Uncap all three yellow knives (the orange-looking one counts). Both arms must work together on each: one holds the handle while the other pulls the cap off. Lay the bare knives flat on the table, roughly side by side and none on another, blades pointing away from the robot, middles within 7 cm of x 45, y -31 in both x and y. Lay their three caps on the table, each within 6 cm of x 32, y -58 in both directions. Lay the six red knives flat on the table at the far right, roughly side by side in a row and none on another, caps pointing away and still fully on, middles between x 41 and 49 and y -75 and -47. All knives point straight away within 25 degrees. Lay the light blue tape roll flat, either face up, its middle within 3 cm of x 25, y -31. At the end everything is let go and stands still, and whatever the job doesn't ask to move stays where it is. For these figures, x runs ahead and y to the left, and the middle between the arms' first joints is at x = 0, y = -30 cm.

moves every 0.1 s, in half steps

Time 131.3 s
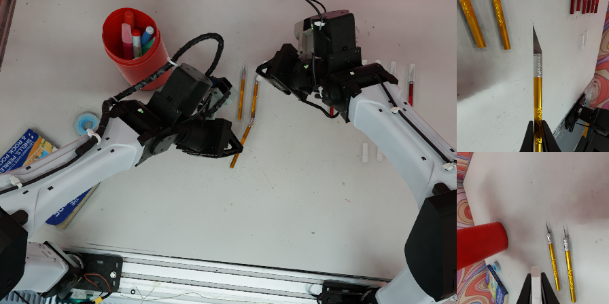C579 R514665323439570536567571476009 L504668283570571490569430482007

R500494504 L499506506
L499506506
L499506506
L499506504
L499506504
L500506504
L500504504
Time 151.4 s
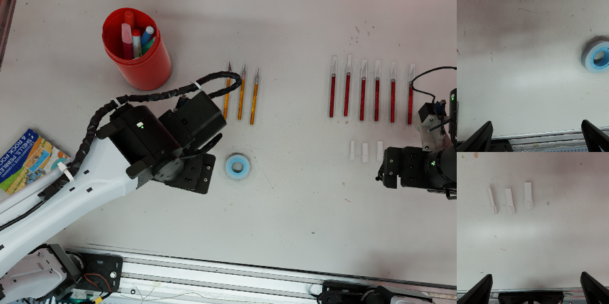C579 R581659268500600499599500489092 L474659271500600500597500477092

L466480488498506502500
L483486492
L487488496
L490486497
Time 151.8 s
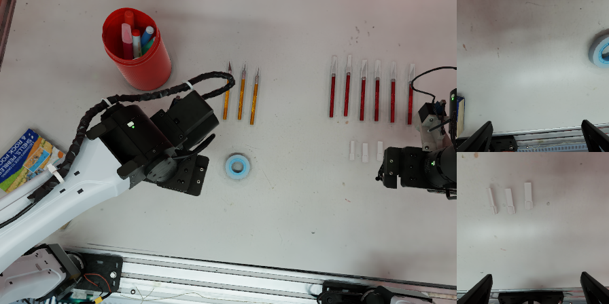C579 R581659268500600499599500489092 L472659270499600499597501476092

L490486497
L489486495
L490486497
L490486497
L490486497
L492486497
L492486497
L492488497
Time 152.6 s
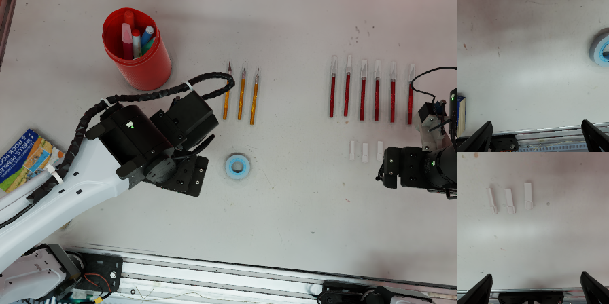C579 R581659268500600499599500489092 L472659270498600498597501475092

L492488499
L492488499
L494488499
L494490499
L494490499
L494490499
L494490499
L494490499
L494490499
L496494500
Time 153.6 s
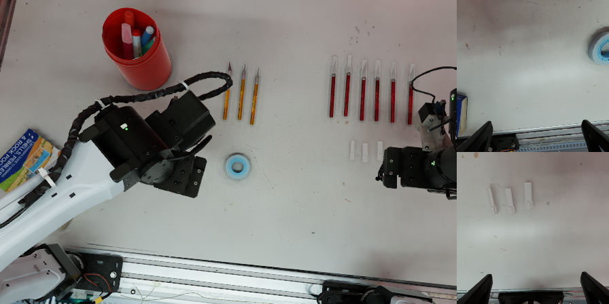C579 R581659268500600499599500489092 L471657270499600499597500475092

hold
hold
hold
hold
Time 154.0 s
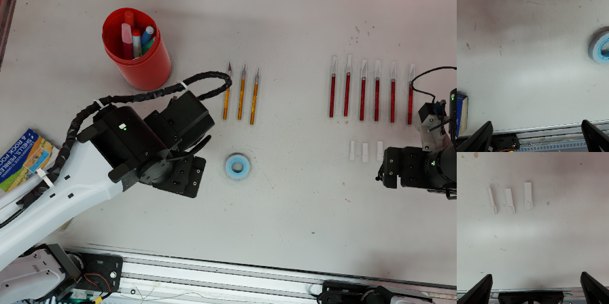C579 R581659268500600499599500489092 L471657270499600499597500475092

hold
hold
hold
hold
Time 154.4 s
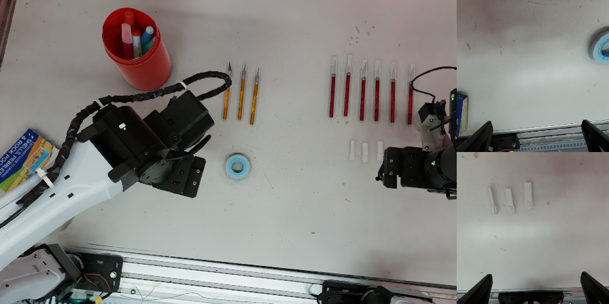C579 R581659268500600499599500489092 L471657270499600499597500475092

hold
hold
hold
hold
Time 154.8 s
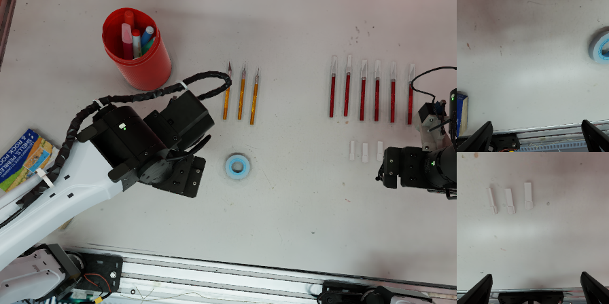C579 R581659268500600499599500489092 L471657270499600499597500475092

done
